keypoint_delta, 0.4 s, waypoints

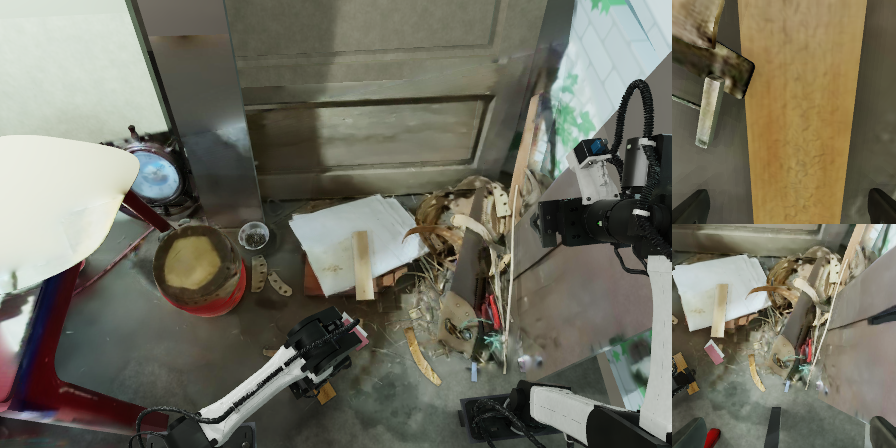R 355 614 299, -5 88 46, 99 0 11, 94. L -94 1293 137, -11 99 13, 83 2 56, 92. Camera 1307, -2 90 43, 100 2 0

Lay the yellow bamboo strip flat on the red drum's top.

R500500500 L503504500484501489511500509
